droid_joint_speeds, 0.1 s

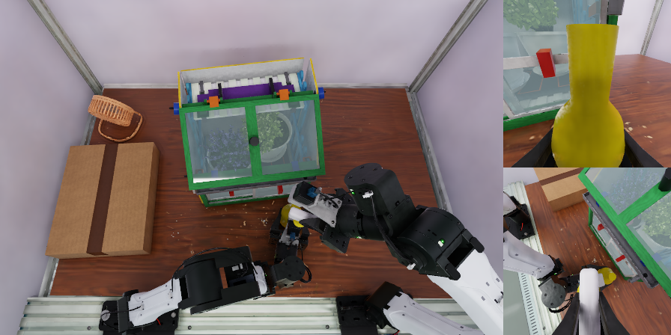R joints 38 61 74 -64 -18 -22, 173 -100 279, 27 61 -74, 92 -40 1, 19. L joints -76 137 56 72 -65 -7, 250 -101 41, 98 -20 -8, -21 -98 -2, 57. Camera 9 11 875, 42 0 -91, -2 -100 -1

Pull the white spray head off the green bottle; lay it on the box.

[0.00, 0.00, 0.00, 0.00, 0.00, 0.00, 1.00, 0.09, 0.06, 0.16, -0.08, 0.08, -0.02, 0.81]
